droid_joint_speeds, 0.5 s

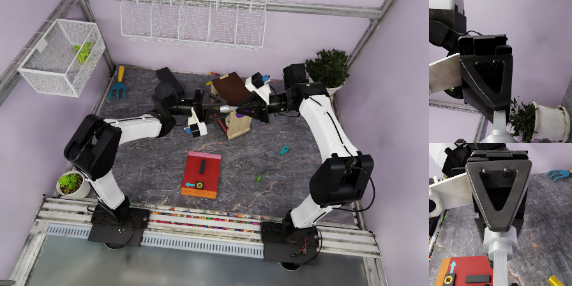R joints 12 94 90 -60 -67 -56, 316 -81 299, -1 94 -35, 99 -3 -11, 10. L joints -27 99 56 53 63 74, 315 -26 290, -2 -100 9, -12 -9 -99, 47. Camera -160 -30 888, 50 3 -87, 10 -100 2

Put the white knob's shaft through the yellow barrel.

[0.00, 0.00, 0.00, 0.00, 0.00, 0.00, 1.00, 0.00, 0.00, 0.00, -0.01, 0.00, 0.01, 0.97]
